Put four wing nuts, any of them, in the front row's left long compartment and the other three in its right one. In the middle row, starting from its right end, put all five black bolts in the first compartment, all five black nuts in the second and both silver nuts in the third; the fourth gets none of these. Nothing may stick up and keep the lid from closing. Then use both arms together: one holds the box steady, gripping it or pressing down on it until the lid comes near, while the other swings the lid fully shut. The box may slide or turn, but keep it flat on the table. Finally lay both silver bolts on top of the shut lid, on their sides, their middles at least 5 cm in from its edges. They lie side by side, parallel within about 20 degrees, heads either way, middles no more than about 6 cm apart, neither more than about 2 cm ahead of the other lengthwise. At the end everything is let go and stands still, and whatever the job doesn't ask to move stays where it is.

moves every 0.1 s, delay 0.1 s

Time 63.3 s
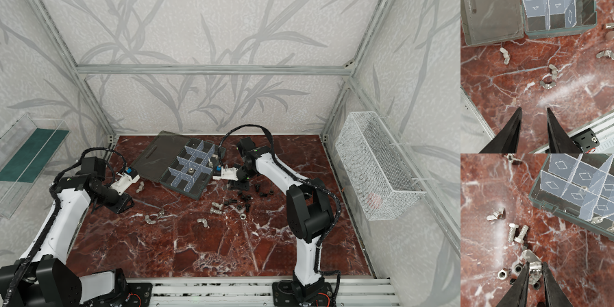C550 R496700371446584506501493600019 L405688346518593532587500450034

R488483544506507511490
R489485543505507512490
R488484545505507512490
R487483552506508514490
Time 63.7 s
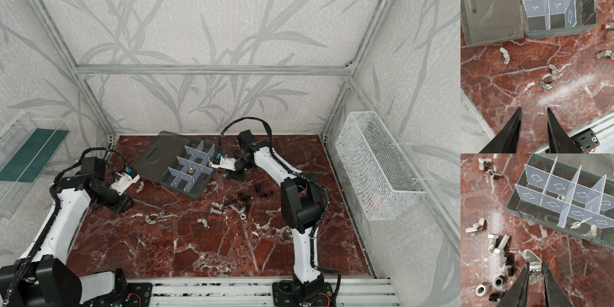C550 R492700383440579511509493599019 L405688346518593532587500450034

R490483540506506511490
R491483539506506511490
R489482543505506511490
R487481551506507512490
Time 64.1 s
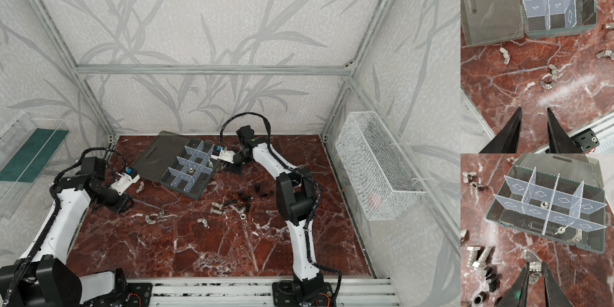C550 R489700394435574516515492599019 L405688346518593532587500450034

R488483554507507512490
R490483551508507512490
R489480552509507512490
R491478543509505511490
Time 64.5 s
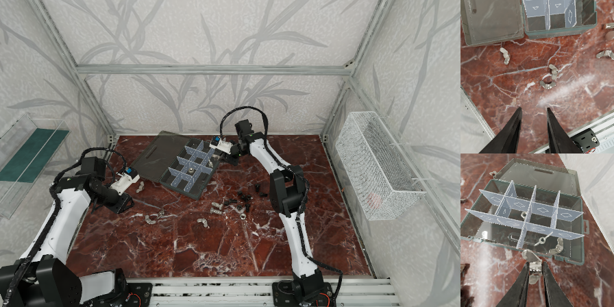C550 R485702408430568522522491597019 L405688346518593532587500450034

R489484541510505511490
R486492540511504511490
R487493535510504509490
R487503526508503507490
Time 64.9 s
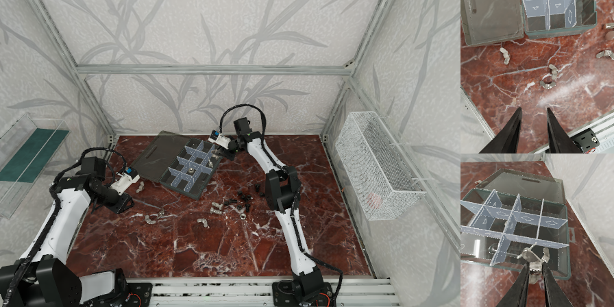C550 R481705418427562528527489596019 L405688346518593532587500450034

R488508516506503505490
R488505514506502504490
R489509513505502503490
R490504510505501502514
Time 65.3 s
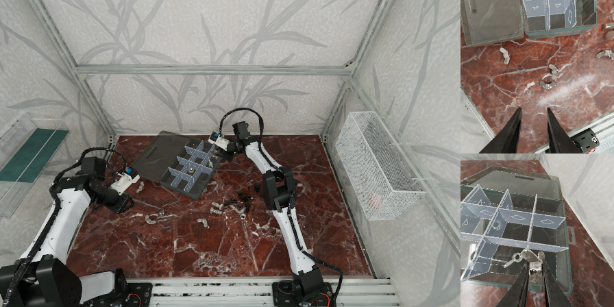C550 R479712421426561529530490595019 L405688346518593532587500450034

R492495509506501502506
R495495508505501501500
R497495507504501500500
R497495508504501500500
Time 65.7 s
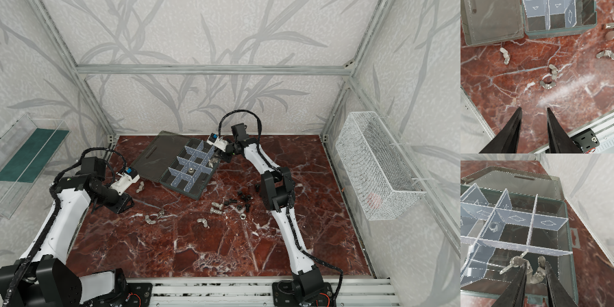C550 R478712421425559530529489595025 L405688346518593532587500450034

R498495508504501500500
R498495507504501500500
R504487501502502497500
R510478496500502493500
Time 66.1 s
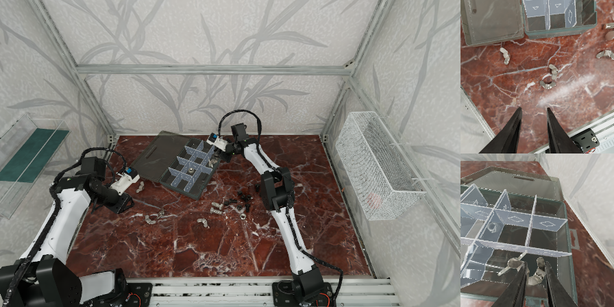C550 R478712422425559530529489595025 L405688346518593532587500450034

R526466486499503490507
R540454478499504487507
R548454473500504487514
R549456476501504488511
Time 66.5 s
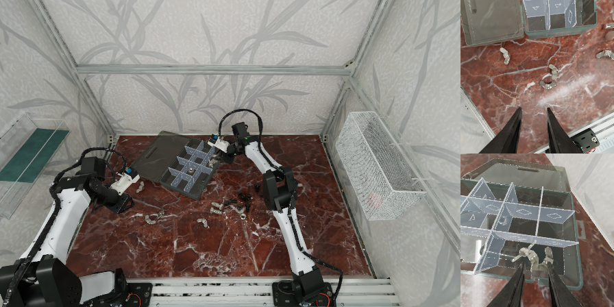C550 R484708413431569525529494596036 L405688346518593532587500450034

R550465480502505489506
R540475487503504491500
R538481484502504491500
R538481482502503491500
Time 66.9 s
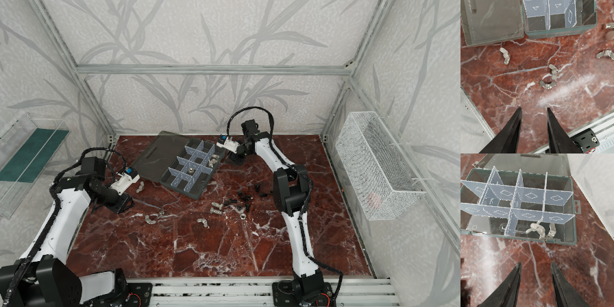C550 R496705406439575523531496595041 L405688346518593532587500450034

R543479478501504490500
R537474486503503492500
R538474486504503492500
R539478482503503491500
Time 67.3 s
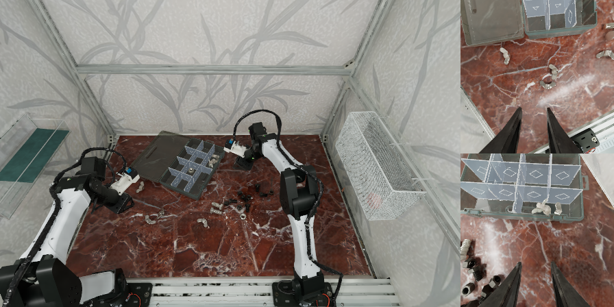C550 R505704400445580521534498594041 L405688346518593532587500450034

R544483475500503489500
R538481482502503491500
R539480483502503490500
R540482480501503490500
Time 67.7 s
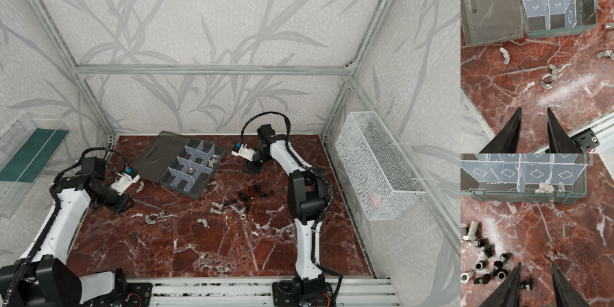C550 R516703393451585519536500593041 L405688346518593532587500450034

R544484475500503489500
R537484481501502491500
R539484481502502491500
R540485481502503490500
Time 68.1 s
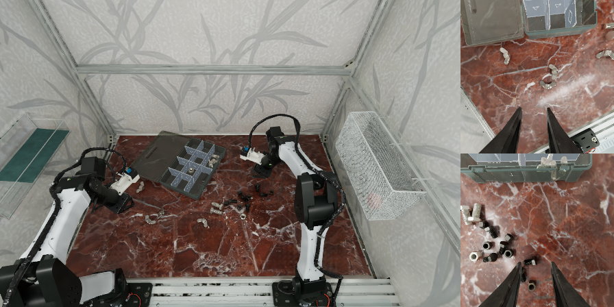C550 R525702386458589517539501592041 L405688346518593532587500450034

R544486477501503490500
R546490477502504490500
R546496477501504490500
R542501478501504490500
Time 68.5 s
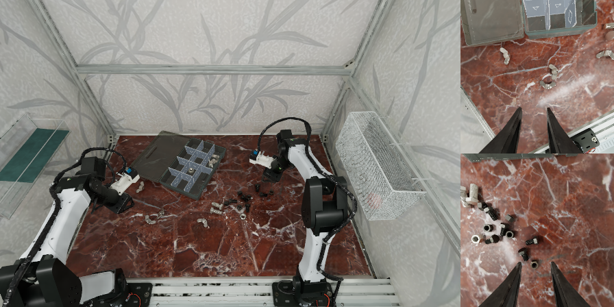C550 R537703379465592515543501590041 L405688346518593532587500450034

R531506485501503491500
R521509490502502492500
R515509495503501493500
R513506499504501494500
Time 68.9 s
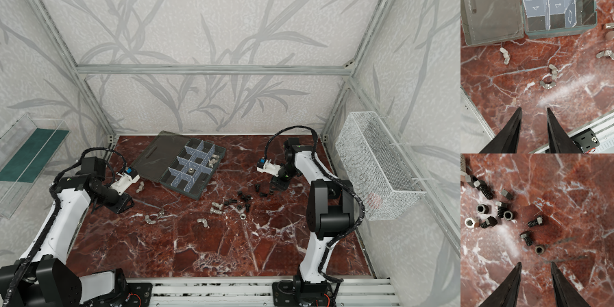C550 R543709373470595511546504589041 L405688346518593532587500450034

R512501502505501495500
R510500503505501496500
R508500503504501496500
R507500503504501496500
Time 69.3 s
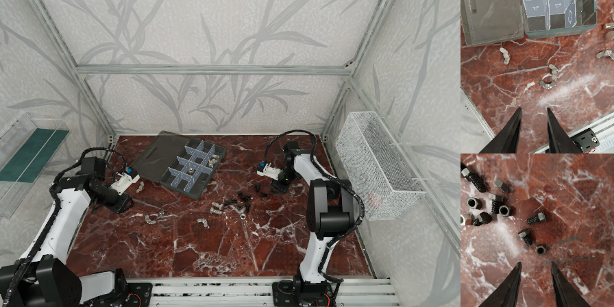C550 R544712372472595512546503589041 L405688346518593532587500450034

R507501503503501496500
R506503502503501497500
R505504501502501497500
R505503501502501497500
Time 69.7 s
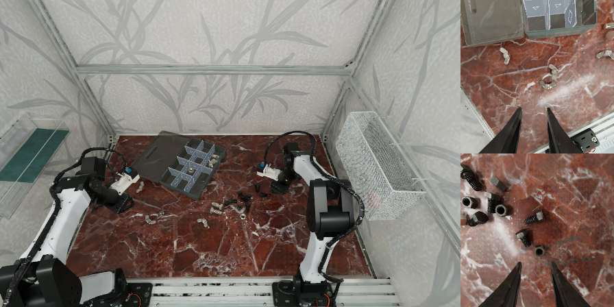C550 R544714373472595513546502589041 L405688346518593532587500450034

R505500502502501497500
R506499502502501497500
R506500501501501497500
R506500500501501497500
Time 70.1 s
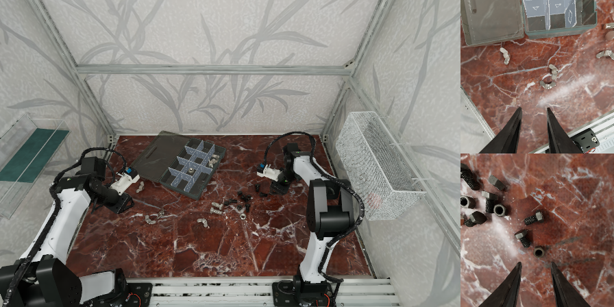C550 R544714373472595514546501589041 L405688346518593532587500450034

R506500500501501497500
R507500500501501497500
R507500500501501497500
R506499500501501497500
R506500500501501497500
R506500500501501497500
R506500500501501497500
R506500500501501497500
R506500500501501497500
R505499500
R504498500
R502497501
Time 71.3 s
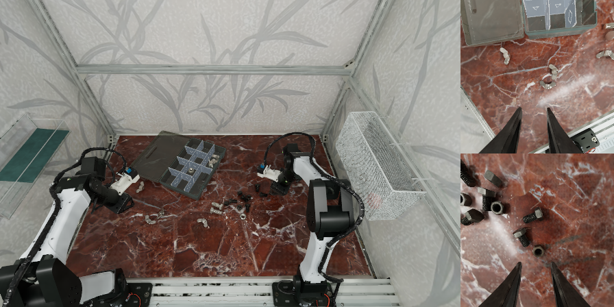C550 R545715373474596513546500589041 L405688346518593532587500450034

R501496501
R500496501
R500496501
R500496501
R500496501
R500496501
R500496501
R500496501
R499501501
R498505502
R498510503501501500500
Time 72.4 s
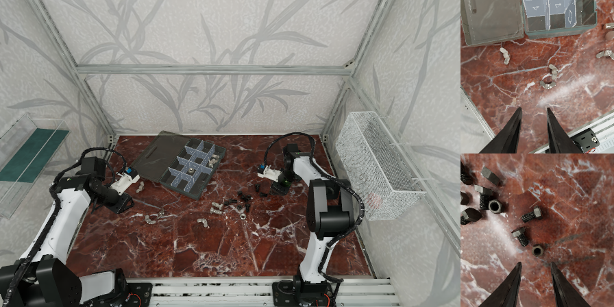C550 R545715373475596514547499588041 L405688346518593532587500450034

R498513503
R499511502
R498513502
R497514502
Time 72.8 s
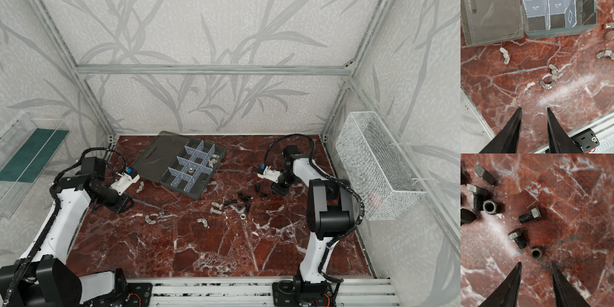C550 R545717374475595516548498588041 L405688346518593532587500450034

R497516501
R496518501
R496520500
R496521500497500500500
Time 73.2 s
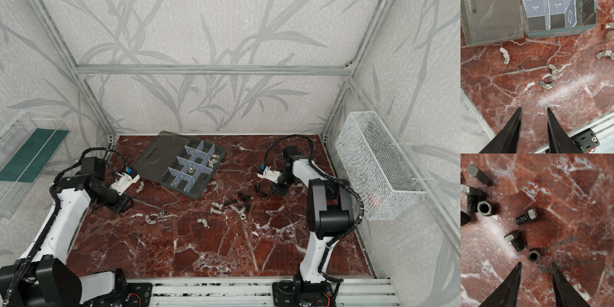C550 R545719375475595517548497587041 L405688346518593532587500450034

R496518499
R497514498
R497511498
R497511498
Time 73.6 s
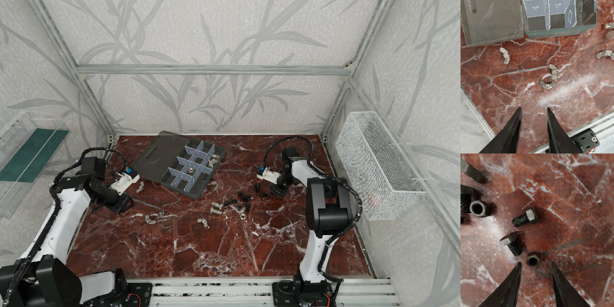C550 R545720375475595517549497587041 L405688346518593532587500450034

R497511498
R497511498
R497511497497499499500
R497511497497499499500
R497509497
R498507498
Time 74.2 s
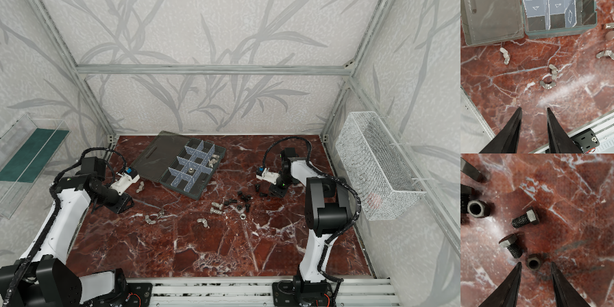C550 R544721375475596516549498587041 L405688346518593532587500450034

R499506498
R499506498
R499506498
R499506498
R499506498
R499506498
R499505499
R499502499
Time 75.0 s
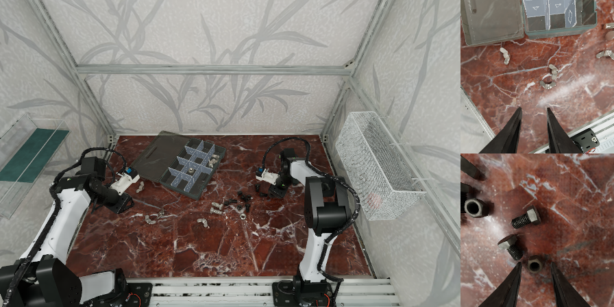C550 R544723374476596515549499587041 L405688346518593532587500450034

hold
hold
R499500500500500500460
R500501500500500500460
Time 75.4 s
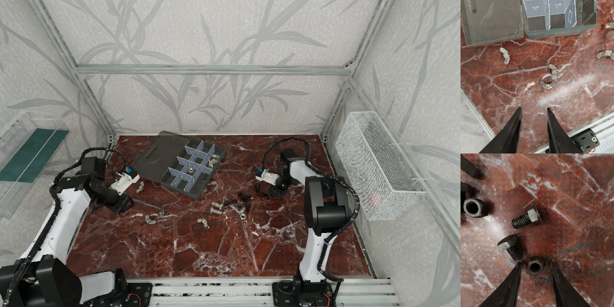C550 R544723374476596515548499587022 L405688346518593532587500450034

R500500500500500501479
R500500500500500501479
R500500500500500500479
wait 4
R500488491497499502490
R499476483494498504490
R502453486498501505490
R504431492502503507490
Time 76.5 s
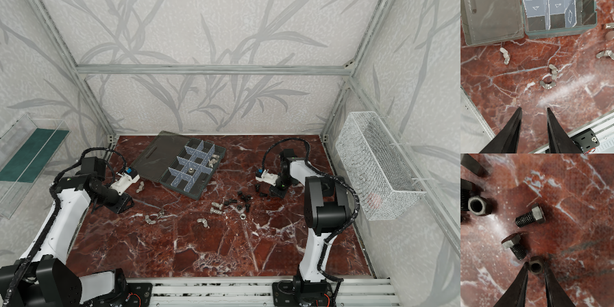C550 R544722371475596509548504588022 L405688346518593532587500450034

R493417512511506509490
R483414527516509510490
R470439528513508510490
R462461524510506509490
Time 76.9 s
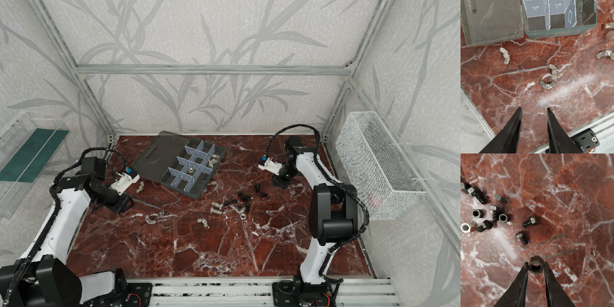C550 R542700377472593523554496584022 L405688346518593532587500450034

R456475522508503509490
R465479521508503508490
R466481527509503507490
R464484529509504507490
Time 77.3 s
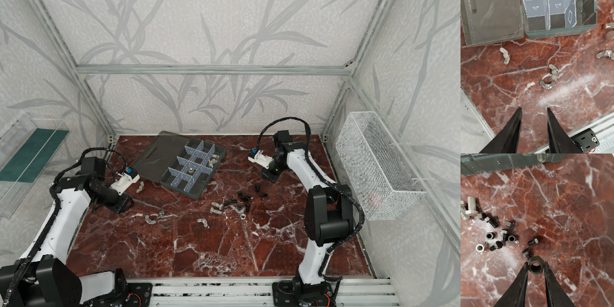C550 R531697381468591527556495583022 L405688346518593532587500450034

R457486531510503507490
R468486526509503506490
R469484528510504506490
R468483531511505506490
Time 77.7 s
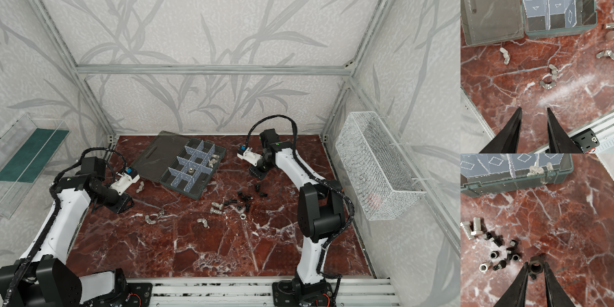C550 R519698385464589530557495582022 L405688346518593532587500450034

R462482535512505506490
R455483534512504506490
R455483534512504507490
R457482534512504507490
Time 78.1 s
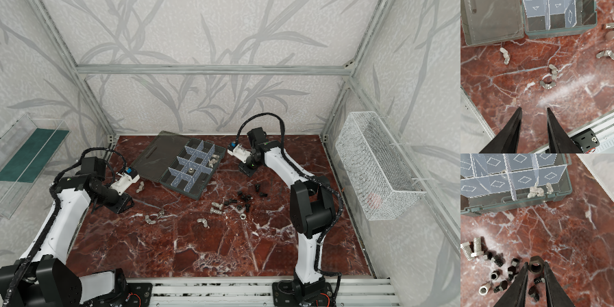C550 R506699391462586535558493581022 L405688346518593532587500450034

R471481529510504506490
R470480529510504506490
R466480530510504506490
R458480532511504507490
